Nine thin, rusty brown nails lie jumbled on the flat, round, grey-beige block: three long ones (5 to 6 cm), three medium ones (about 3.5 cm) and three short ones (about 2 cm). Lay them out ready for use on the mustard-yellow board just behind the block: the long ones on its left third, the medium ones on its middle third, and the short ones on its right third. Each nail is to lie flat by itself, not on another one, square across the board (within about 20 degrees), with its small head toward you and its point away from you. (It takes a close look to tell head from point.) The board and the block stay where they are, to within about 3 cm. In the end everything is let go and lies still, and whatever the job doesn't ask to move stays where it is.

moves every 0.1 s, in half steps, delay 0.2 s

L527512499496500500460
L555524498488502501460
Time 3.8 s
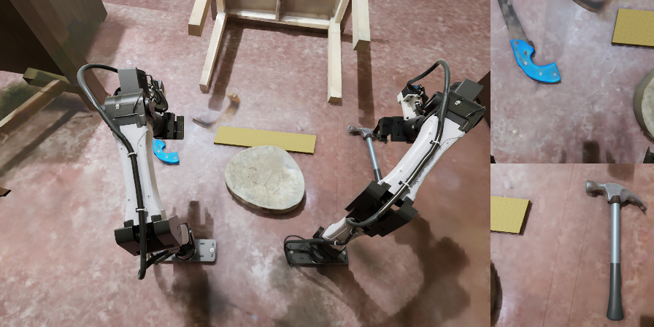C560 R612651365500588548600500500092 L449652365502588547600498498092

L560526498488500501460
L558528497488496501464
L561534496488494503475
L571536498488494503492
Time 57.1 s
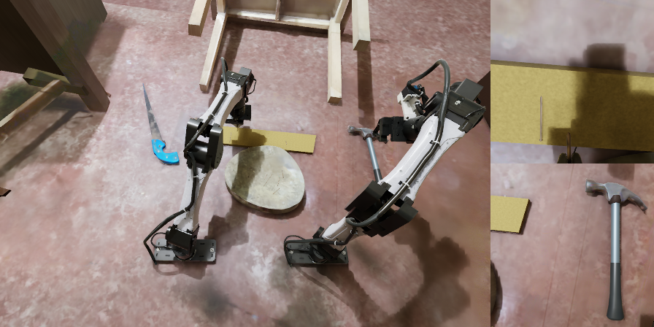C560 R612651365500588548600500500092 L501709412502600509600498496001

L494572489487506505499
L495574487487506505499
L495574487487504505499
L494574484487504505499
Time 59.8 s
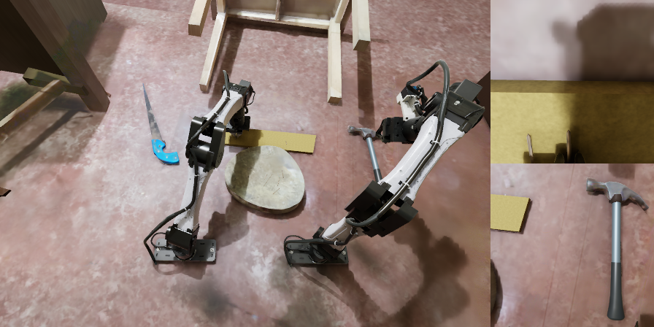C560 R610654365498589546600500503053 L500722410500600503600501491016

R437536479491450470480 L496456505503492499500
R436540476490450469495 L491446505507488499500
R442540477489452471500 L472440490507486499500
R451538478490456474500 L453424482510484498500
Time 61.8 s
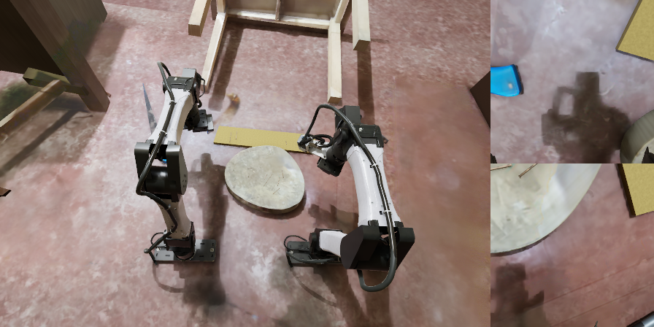C560 R568681353499597523544480588022 L460686386496599514598502519090

R463532486495464487500 L433452453508494501500
R461532485495462487500 L436454452508494501500
R464532486495464487500 L440456454506496501500
R459538484492460488500 L442458453506494501500
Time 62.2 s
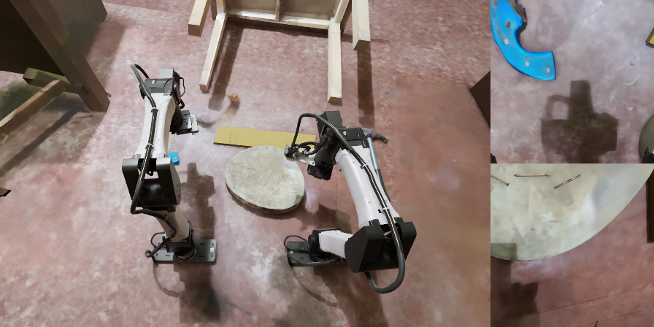C560 R560687351499598519524482595022 L447678378493598517597502526090

R451546483490456487500 L441458454507494499500
R464538486491466490500 L462466468507496499500
R466540487490464489500 L468466473508498497500
R464540488490458489500 L470466474509496495500
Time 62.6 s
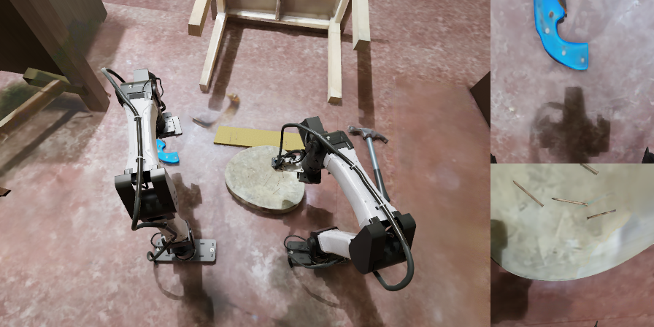C560 R553692348499599515505485599022 L437673372490598518595503531090

R456546485488448488500 L477468479509496495500
R457546483488446488500 L492470492510500498500
R463540486489444491500 L506474501510504498500
R469536486489448491500 L507476503508504497500
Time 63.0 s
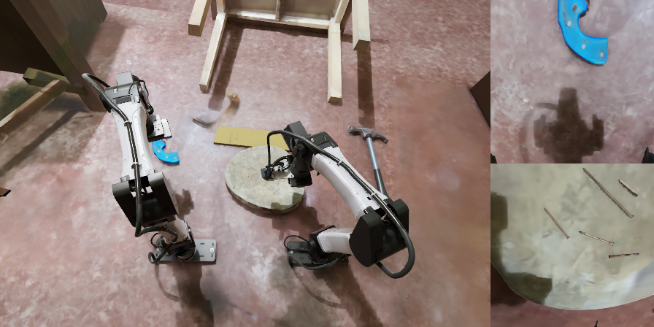C560 R545698347500600510480490597022 L433672368491598518594503535090

R479528488491460491500 L507476503508504497500
R483524490492462494500 L507476503508502497500
R484522491491462496500 L505480504507502499500
R483522490491462496500 L502486501
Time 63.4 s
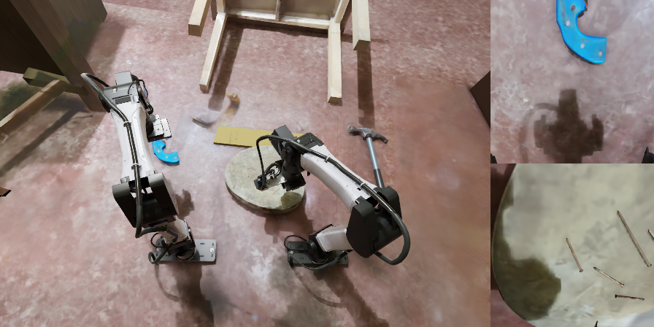C560 R542701346501600506463495593022 L433671369491598519594502533090

R484520491493468497500 L500492500
R484516493494468499500
R484516493493468501500
R482518492491464500500
